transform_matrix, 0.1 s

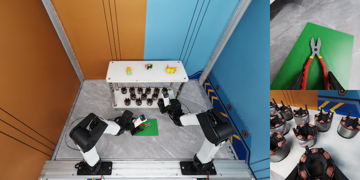R 425 -138 80, 84 33 -44, 37 -93 0, 49. L 257 23 19, 26 -71 -66, -94 -35 1, 46. Camera -133 65 874, 66 0 -76, 0 -100 0
right matrix: 0.407 0.369 0.835 0.425 0.159 -0.929 0.333 -0.138 0.899 -0.003 -0.437 0.080; gripper: 0.049
left matrix: 0.238 -0.935 0.261 0.257 -0.611 -0.354 -0.709 0.023 0.755 0.009 -0.655 0.019; gripper: 0.046

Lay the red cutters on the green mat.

right matrix: 0.409 0.363 0.837 0.425 0.161 -0.932 0.326 -0.140 0.898 0.002 -0.440 0.078; gripper: 0.007
left matrix: 0.226 -0.939 0.259 0.256 -0.618 -0.344 -0.707 0.025 0.753 0.000 -0.658 0.016; gripper: 0.045
